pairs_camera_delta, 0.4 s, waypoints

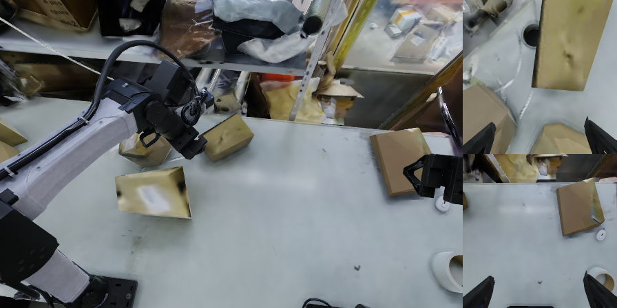R 350 35 406, 5 -8 100, 99 11 -4, 92. L -112 -43 635, 23 19 95, 68 67 -30, 92. Camera 700, 0 -42 -91

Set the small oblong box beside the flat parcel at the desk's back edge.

L: position x=+36 y=-6 z=+16 rotation rx=+0.2 ry=+4.1 rz=+6.0
